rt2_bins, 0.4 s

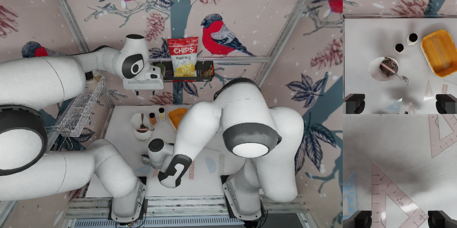R 95 137 54, 0 0 -100, -30 -95 0, 62. L 371 204 394, 0 1 -100, 0 -100 -1, 78. Camera -210 69 894, 65 0 -76, -1 -100 -1

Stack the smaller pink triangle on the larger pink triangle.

0 156 91 126 128 129 133 63 128 128 128 128 128 128 0
